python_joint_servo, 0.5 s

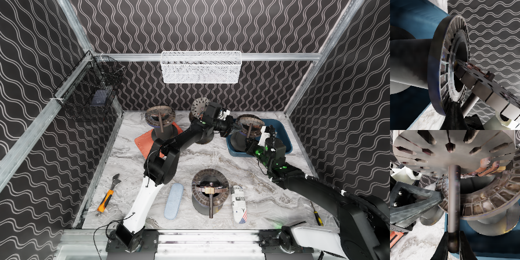R joints 16 77 34 20 1 34, 392 -198 165, 89 23 -40, 0 -86 -51, 14. L joints -36 140 119 -7 45 -67, 458 -164 175, 11 -93 -34, -1 -34 94, 1. Camera -55 57 800, 63 0 -78, 0 -100 0
right.servo_j([0.274, 1.349, 0.602, 0.347, 0.022, 0.588])
right.gripper.move(0.014)
left.servo_j([-0.621, 2.438, 2.080, -0.114, 0.779, -1.175])
left.gripper.move(0.001)

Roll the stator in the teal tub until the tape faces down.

right.servo_j([0.072, 1.552, 0.446, 1.041, -0.513, 0.883])
right.gripper.move(0.000)
left.servo_j([-0.622, 2.474, 2.077, -0.153, 0.770, -1.171])
left.gripper.move(0.002)
